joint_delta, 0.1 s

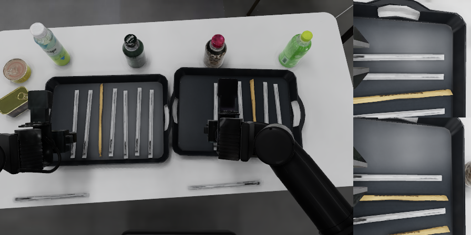R joints -37 -24 45 -80 -102 50 -69, 487 -112 71, 31 -1 -95, -3 -100 0, 29. L joints -24 44 -25 -87 92 66 48, 460 326 69, 31 1 -95, 3 -100 0, 29. Camera 300 3 869, 26 1 -96, 0 -100 -1

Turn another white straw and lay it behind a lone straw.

R481513507541517503527501 L473485487536470504472501
